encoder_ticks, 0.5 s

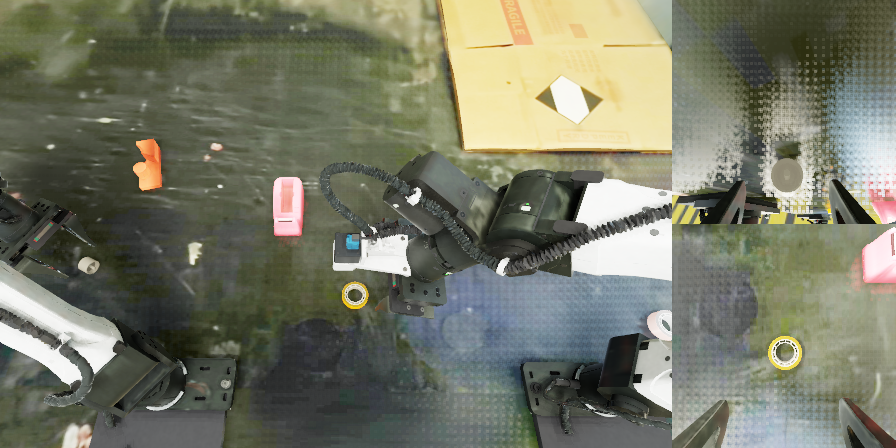R joints 60 84 54 -35 -13 -27, 133 0 100, 1 46 -89, 100 0 1, 78. L joints 49 116 76 -74 6 -14, 188 499 31, -19 -36 -91, 90 -44 -1, 59. Camera -30 61 595, 45 1 -89, 1 -100 0
2733,3008,2666,1646,1903,1742,78,2603,3366,2914,1208,2114,1890,59

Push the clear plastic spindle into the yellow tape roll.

2733,3008,2666,1646,1903,1742,78,2602,3367,2879,1253,2115,1877,59
